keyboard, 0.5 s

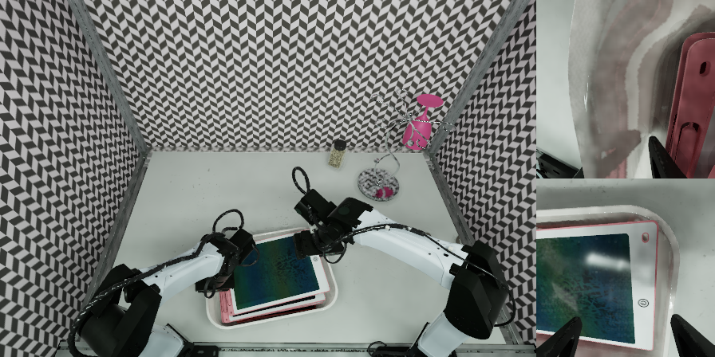R 121 765 368, -16 97 17, 97 13 19, 80. L -167 845 302, -34 94 8, 93 32 18, 34. Camera 882, 0 77 63, 100 0 0

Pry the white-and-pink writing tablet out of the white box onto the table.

R> a12 f24 s1 k1 q1 j8 z7 L> a1 s1 x4
